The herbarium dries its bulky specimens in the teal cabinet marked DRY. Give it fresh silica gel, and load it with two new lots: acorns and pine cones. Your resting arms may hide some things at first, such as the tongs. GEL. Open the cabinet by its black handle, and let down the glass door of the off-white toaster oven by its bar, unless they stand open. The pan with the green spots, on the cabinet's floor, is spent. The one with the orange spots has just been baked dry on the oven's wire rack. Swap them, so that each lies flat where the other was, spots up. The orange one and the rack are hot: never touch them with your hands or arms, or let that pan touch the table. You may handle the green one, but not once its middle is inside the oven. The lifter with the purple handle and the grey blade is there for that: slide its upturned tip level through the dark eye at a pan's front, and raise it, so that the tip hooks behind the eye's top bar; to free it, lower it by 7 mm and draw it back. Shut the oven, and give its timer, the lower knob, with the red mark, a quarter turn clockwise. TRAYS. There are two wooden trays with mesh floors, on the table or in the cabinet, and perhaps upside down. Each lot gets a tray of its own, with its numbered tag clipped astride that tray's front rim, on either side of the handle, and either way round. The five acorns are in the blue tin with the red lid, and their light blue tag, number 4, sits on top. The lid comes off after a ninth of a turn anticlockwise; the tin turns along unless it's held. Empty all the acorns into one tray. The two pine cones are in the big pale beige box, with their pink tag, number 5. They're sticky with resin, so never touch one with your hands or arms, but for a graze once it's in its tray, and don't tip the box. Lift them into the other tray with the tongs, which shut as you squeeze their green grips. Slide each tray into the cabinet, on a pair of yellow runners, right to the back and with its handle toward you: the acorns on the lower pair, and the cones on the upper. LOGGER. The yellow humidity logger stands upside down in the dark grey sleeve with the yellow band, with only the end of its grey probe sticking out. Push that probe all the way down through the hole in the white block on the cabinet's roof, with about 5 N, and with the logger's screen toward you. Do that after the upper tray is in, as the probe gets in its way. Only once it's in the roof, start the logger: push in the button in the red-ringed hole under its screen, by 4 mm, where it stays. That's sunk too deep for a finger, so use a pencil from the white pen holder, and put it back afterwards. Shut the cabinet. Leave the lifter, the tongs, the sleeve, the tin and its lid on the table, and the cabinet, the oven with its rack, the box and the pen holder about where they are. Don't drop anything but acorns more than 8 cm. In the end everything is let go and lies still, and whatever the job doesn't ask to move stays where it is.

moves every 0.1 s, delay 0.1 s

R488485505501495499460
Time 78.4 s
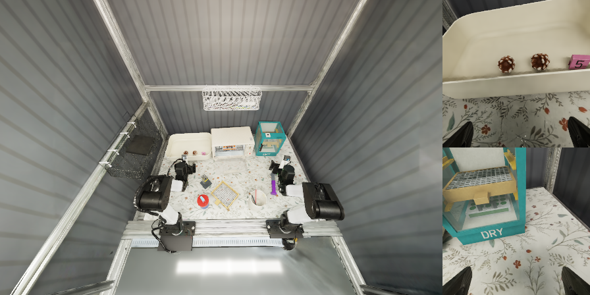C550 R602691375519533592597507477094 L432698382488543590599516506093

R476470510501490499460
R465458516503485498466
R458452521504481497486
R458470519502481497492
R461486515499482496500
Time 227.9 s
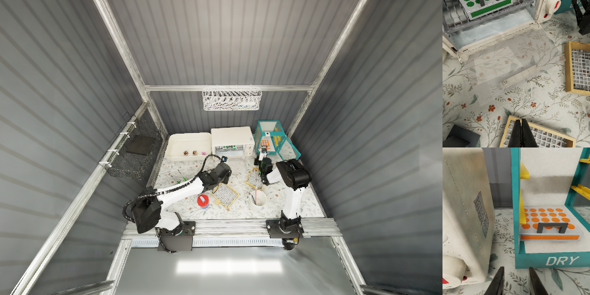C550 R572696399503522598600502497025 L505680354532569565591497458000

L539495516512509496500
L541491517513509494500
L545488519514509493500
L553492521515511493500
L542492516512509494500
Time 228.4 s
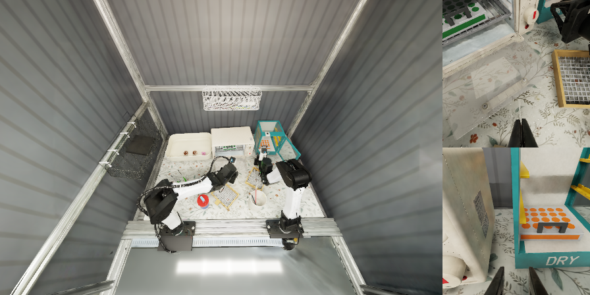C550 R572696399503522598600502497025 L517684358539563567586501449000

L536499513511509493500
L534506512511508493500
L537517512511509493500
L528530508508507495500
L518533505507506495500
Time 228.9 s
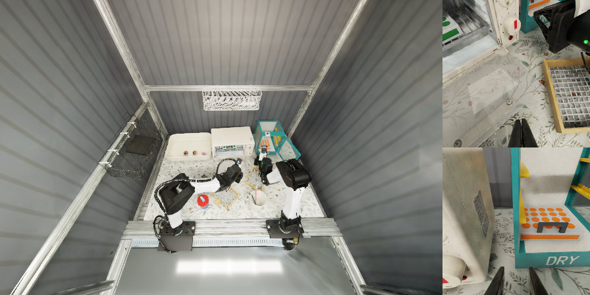C550 R572696399503522598600502497025 L528692363546556569582504442000

L511533504506504495500
L509520504505503495500
L511519506505503495500
L513518507505503494500
L511516506504503495500
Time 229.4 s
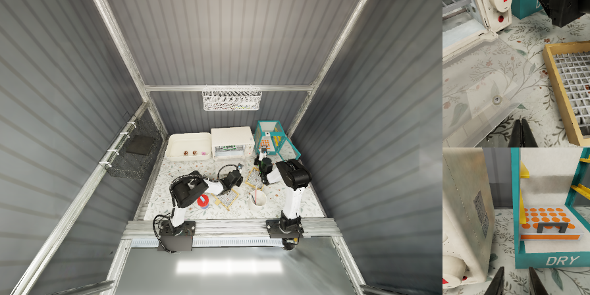C550 R572696399503522598600502497025 L531705364549554569580505440000

L511517508503502497500
L511511511504502496500
L511506512504501496500
L512501514503501496500
L513497515503501497500
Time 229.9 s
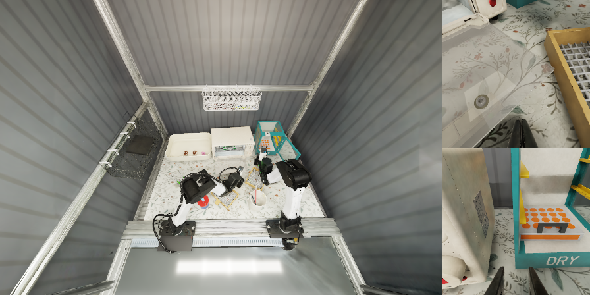C550 R572696399503522598600502497025 L533714366550553569579505439000

L512498515503501497500
L509499511502501498500
L507500509
L508499510
L509499512
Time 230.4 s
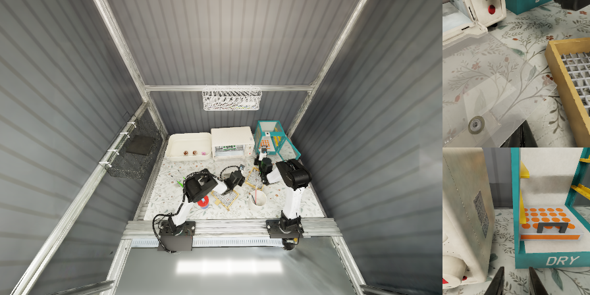C550 R572696399503522598600502497025 L536714369551551569579504439000

L508498514
L506498514
L503498513
L500498513503498499500
L499498512503498499500
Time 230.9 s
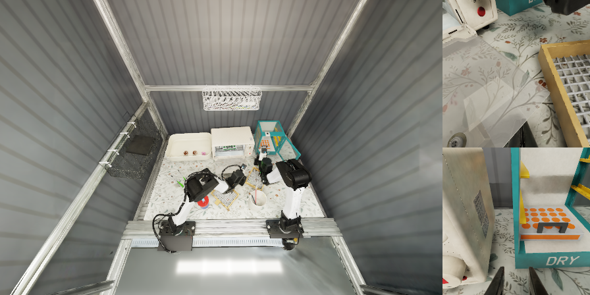C550 R572696399503522598600502497025 L539714369553552567577503437000

L499498512503498499500
L498498512503498499500
L496498511502497499500
L495498509502497499500
L494498509501497500500
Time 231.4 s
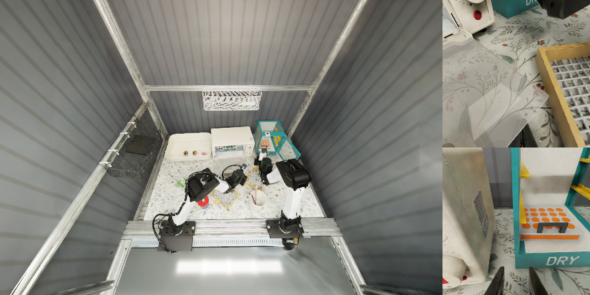C550 R572696399503522598600502497025 L540714370554551567577503436000

L494498509501497500500
L494498508501497500500
L494498508501497500500
L494499508501497500500
L494499508501497500500
L495498508501497500500
L495498507501497500500
L495499506501497500500
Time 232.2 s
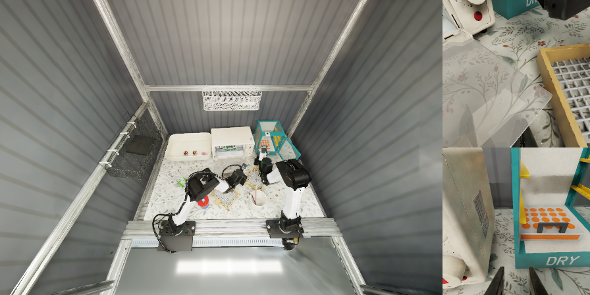C550 R572696399503522598600502497025 L540714371554550567577503436000

L495499505501497500500
L497499502
hold
L501499498
L501499498
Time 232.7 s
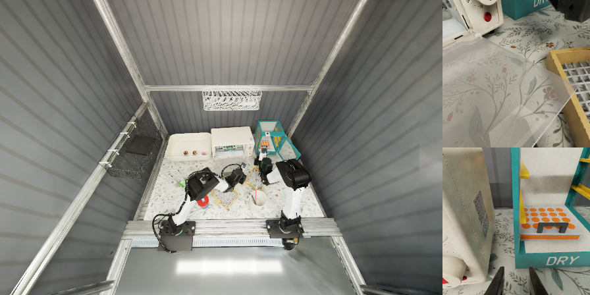C550 R572696399503522598600502497025 L539714372552550569578504438000

L501499498
L501499498
L501499498
L501499498
L501499498
L501499498
L501499498
L501487499500495499500
L502475499500490499500
L502464503500486499500
L502453504500484498500
L502446506501483497500
L500444507501482497500
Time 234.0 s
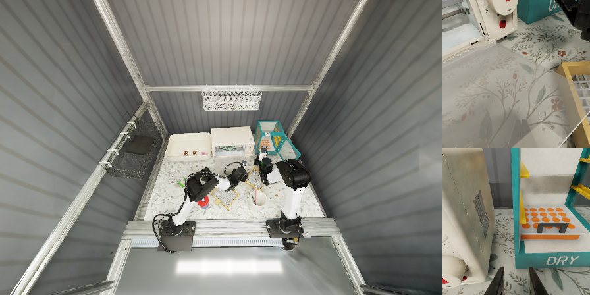C550 R572696399503522598600502497025 L538709376542552575585506448000

L497449508501485498500
L496456506499490499500
L497461505498494500500
L499463507497496500500
L499464509497497500500
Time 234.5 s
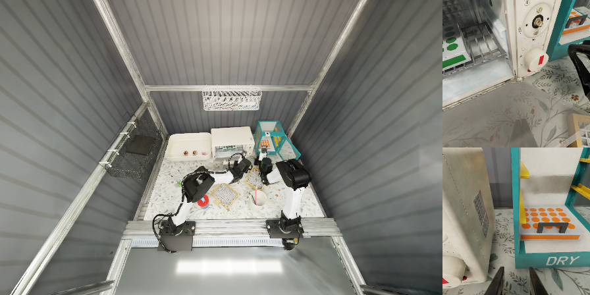C550 R572696399503522598600502497025 L537693386528548583594505466000

L500466510497497500500
L502478500497500501500
L505490490496502501500
L509504481495505502500
L513505477495506502500
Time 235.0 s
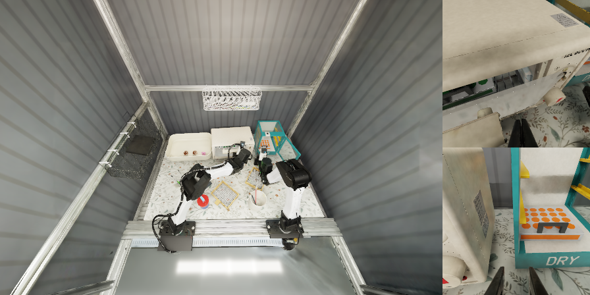C550 R572696399503522598600502497025 L533682395521546586597505474000

L515503478496506500500
L515502478496506500500
L513500482497506499500
L512499484498505499500
L508497489498504499500
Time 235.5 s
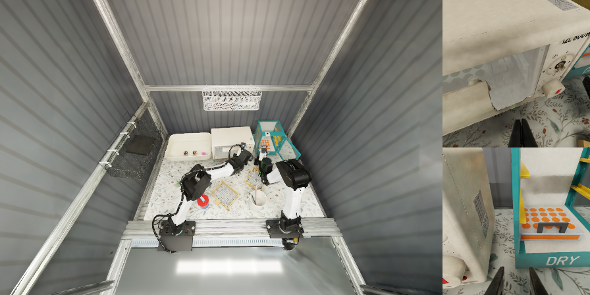C550 R572696399503522598600502497025 L534684392521549584596506472000

L504496494
L501496499
L500497500
L499499501
hold
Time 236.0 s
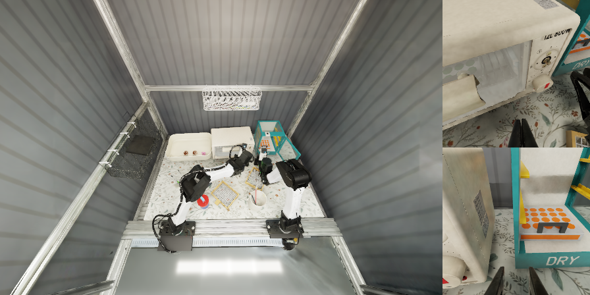C550 R572696399503522598600502497025 L536683390524550583595504470000

hold
L489503490495503503536
L480507479490505505536
L479508477489506506523
L477509474487507507500
L474515473485507509500
L473519476486506509500
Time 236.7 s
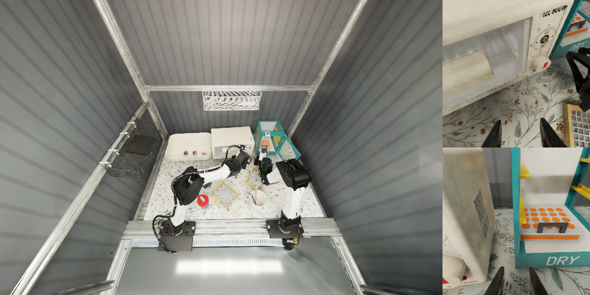C550 R572696399503522598600502497025 L530683382527559576593505463036

L471519475485507510500
L470519472484508511500
L473517475486508510500
L472517473485508511500
L470519470483509511500
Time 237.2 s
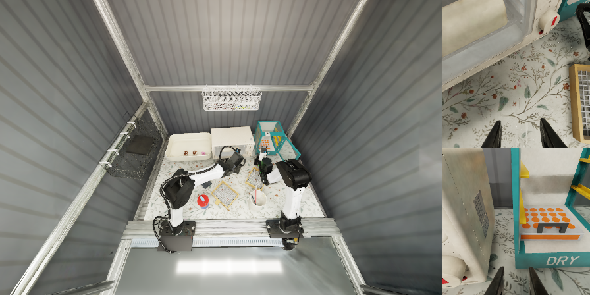C550 R572696399503522598600502497025 L521686372527574562589506455036

L472519473485508511500
L469519470484508511500
L468518468483509511500
L472517472485508510500
L470517470484509511500
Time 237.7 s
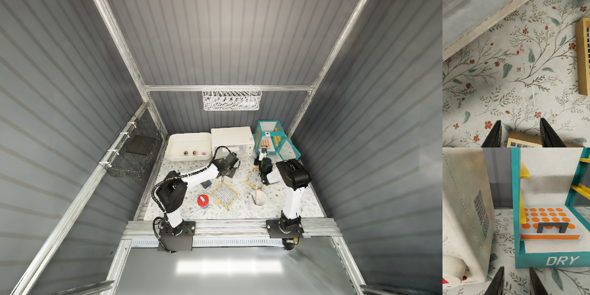C550 R572696399503522598600502497025 L510690361523587544584505446036

L468518467483509511500
L470517470484509511500
L469516469484509511500
L471515470484509510500
L470515469484508510500
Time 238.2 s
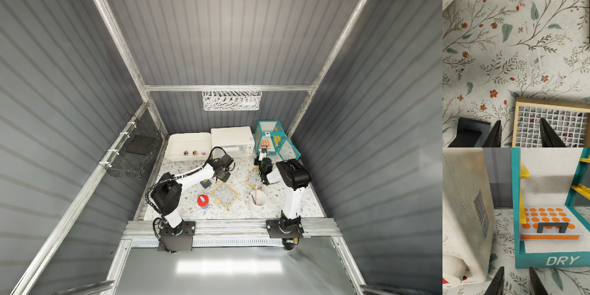C550 R572696399503522598600502497025 L502694353518594530579504439036

L477512477488506508500
L480511480489506507500
L482510482490505506500
L482510483490505506500
L483509484491504506500
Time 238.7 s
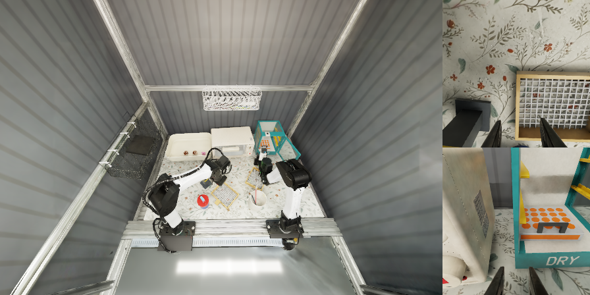C550 R572696399503522598600502497025 L495696346513598518575502434036

L485508486492504505500
L486508487492504505500
L486507487493504505500
L487507488493503505500
L487507488493503504500
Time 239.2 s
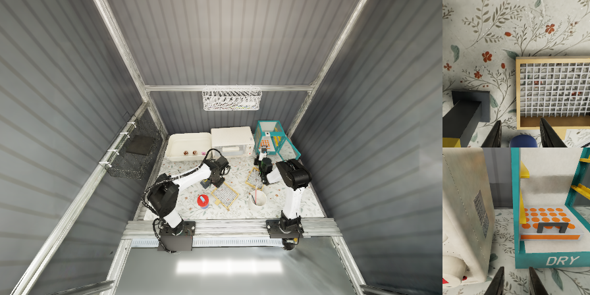C550 R572696399503522598600502497025 L492697342510599512573501432036

L489506491494502504500
L491506493495502503500
L493505494496502503500
L494505495496502502500
L494505495496501503500
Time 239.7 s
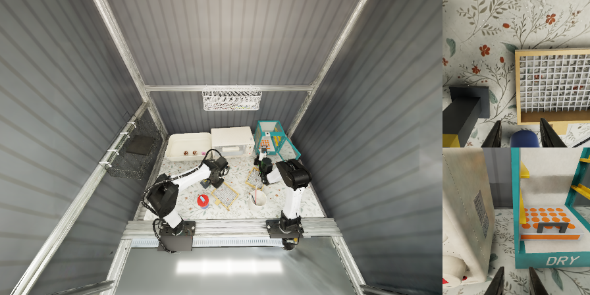C550 R572696399503522598600502497025 L491698341509599509572500431036

L494505495496501503500
L494505496497501502500
L496504497
L498504498
L500502499
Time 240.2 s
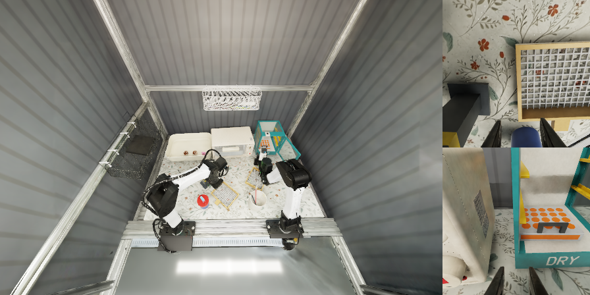C550 R572696399503522598600502497025 L489698340508599507572499430036

L500502500
hold
hold
hold
hold
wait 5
